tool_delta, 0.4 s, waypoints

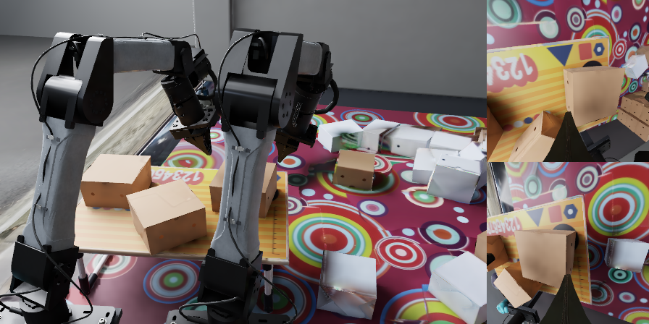R 84 450 795, -23 95 22, 94 27 -20, 0. L -81 456 839, 34 94 7, 91 -31 -27, 0. Camera 579, 0 50 86, 100 0 0

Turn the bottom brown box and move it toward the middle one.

R493511517500500501500 L493500520501500501500
